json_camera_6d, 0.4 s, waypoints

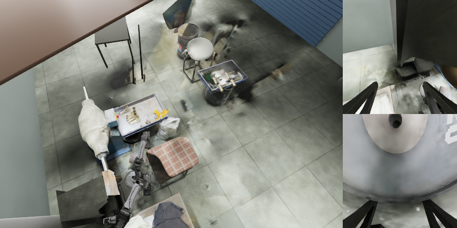R -381 852 2223, 0 50 87, 21 -85 49, 92. L -499 866 1415, -83 33 45, -11 -89 45, 92. Camera 1960, 0 -48 -88
{"right": {"position": [-0.381, 0.852, 2.223], "rotation": [-0.978, -0.182, 0.101, 0.208, -0.846, 0.491], "gripper": 0.092}, "left": {"position": [-0.499, 0.866, 1.415], "rotation": [-0.550, -0.323, -0.771, -0.105, -0.888, 0.447], "gripper": 0.092}}

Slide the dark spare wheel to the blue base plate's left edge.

{"right": {"position": [-0.419, 0.839, 2.221], "rotation": [-0.964, -0.225, 0.141, 0.266, -0.838, 0.477], "gripper": 0.092}, "left": {"position": [-0.499, 0.865, 1.415], "rotation": [-0.549, -0.323, -0.771, -0.105, -0.888, 0.447], "gripper": 0.092}}
